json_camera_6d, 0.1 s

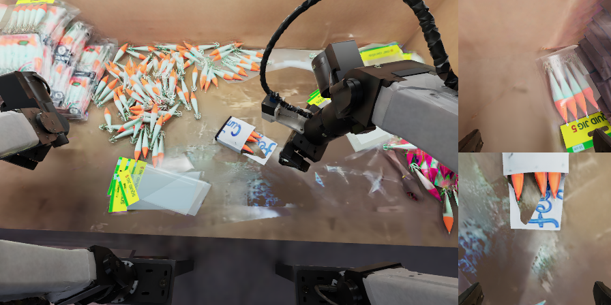R 143 -17 504, -23 26 94, 52 -78 35, 93. L -475 -28 534, -77 11 62, 21 -89 42, 92. Camera 549, -2 -42 -91
{"right": {"position": [0.143, -0.017, 0.504], "rotation": [-0.819, -0.572, -0.044, 0.523, -0.777, 0.350], "gripper": 0.093}, "left": {"position": [-0.475, -0.028, 0.534], "rotation": [-0.597, -0.452, -0.663, 0.209, -0.885, 0.416], "gripper": 0.092}}

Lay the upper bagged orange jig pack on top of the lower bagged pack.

{"right": {"position": [0.143, -0.017, 0.504], "rotation": [-0.819, -0.572, -0.044, 0.523, -0.776, 0.351], "gripper": 0.093}, "left": {"position": [-0.479, -0.027, 0.535], "rotation": [-0.583, -0.427, -0.692, 0.149, -0.893, 0.426], "gripper": 0.093}}
